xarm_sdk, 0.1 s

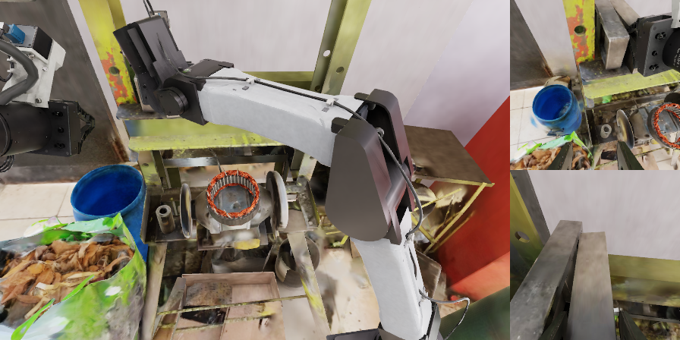R 490 119 1056, 92 10 -39, 11 -99 0, 44. L 317 239 1087, 80 -18 -57, -22 -98 1, 38. Camera -45 36 1374, 65 -14 -75, -13 -99 7
right.set_servo_cartesian([490.0, 118.6, 1056.3, 179.4, -67.2, 6.7])
right.set_gripper_position(406)
left.set_servo_cartesian([317.3, 239.5, 1087.0, 179.0, -55.0, -11.8])
left.set_gripper_position(351)

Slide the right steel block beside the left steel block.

right.set_servo_cartesian([491.2, 121.5, 1056.7, 178.4, -67.5, 8.0])
right.set_gripper_position(405)
left.set_servo_cartesian([317.1, 239.7, 1086.7, 179.0, -55.0, -11.8])
left.set_gripper_position(348)
